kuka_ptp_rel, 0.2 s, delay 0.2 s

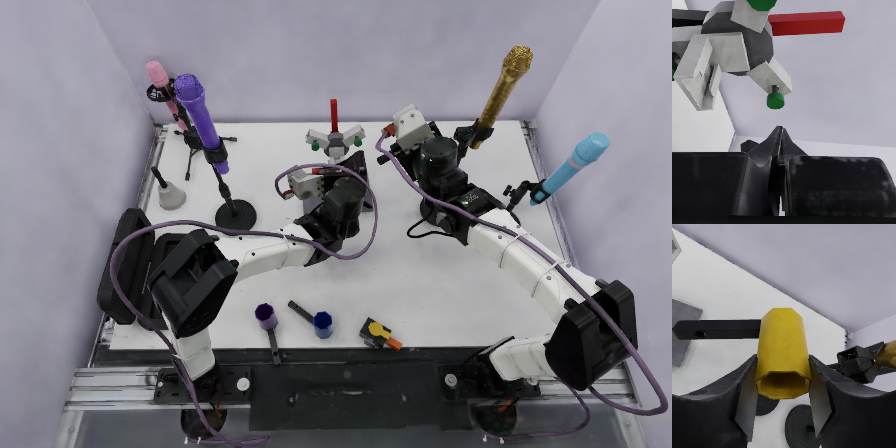R joints 29 80 65 -3 24 -24, 413 -167 296, 96 8 -26, 20 -84 51, 41. L joints -51 105 68 29 -52 -97, 419 -30 267, 100 2 -8, 8 1 100, 0. Camera -157 12 948, 51 1 -86, -1 -100 -1

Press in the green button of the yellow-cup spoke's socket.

R: PTP_REL {A1 -1.00, A2 1.68, A3 0.85, A4 1.93, A5 -1.68, A6 -0.48}
R: GRIP(0.0)
L: PTP_REL {A1 0.00, A2 -0.02, A3 0.03, A4 -0.05, A5 0.00, A6 0.00}
